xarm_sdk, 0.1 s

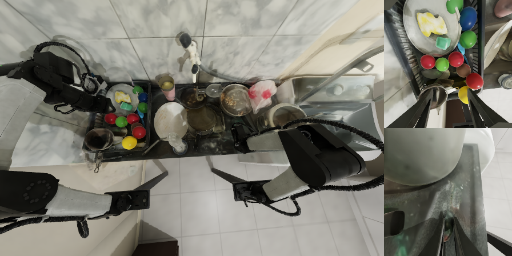R 248 -390 5, 16 -73 -66, -99 -16 -6, 17. L 410 371 210, 15 -2 -99, -17 -99 0, 63. Camera 172 10 666, 27 -5 -96, -6 -100 3
right.set_servo_cartesian([247.6, -389.8, 5.3, -175.1, -48.3, -84.5])
right.set_gripper_position(151)
left.set_servo_cartesian([409.8, 370.7, 209.6, -179.9, -8.9, -9.6])
left.set_gripper_position(568)

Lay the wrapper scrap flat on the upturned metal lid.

right.set_servo_cartesian([243.5, -393.0, 19.3, -176.4, -50.7, -83.7])
right.set_gripper_position(130)
left.set_servo_cartesian([409.9, 370.5, 209.6, -179.9, -9.0, -9.6])
left.set_gripper_position(572)
